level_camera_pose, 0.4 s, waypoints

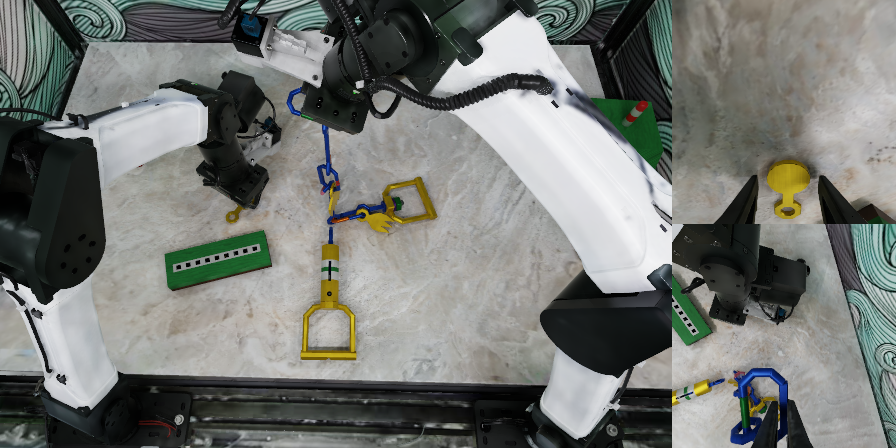R -27 397 357, -38 82 43, 29 -33 90, 6. L -178 679 374, 1 100 2, 83 0 -55, 43. Camera 698, -2 91 42, 100 2 0
R493599339462582543529467590006 L456670343501600502583500445043

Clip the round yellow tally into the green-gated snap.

R493599339462582543529467590000 L455671343500600500583499445044
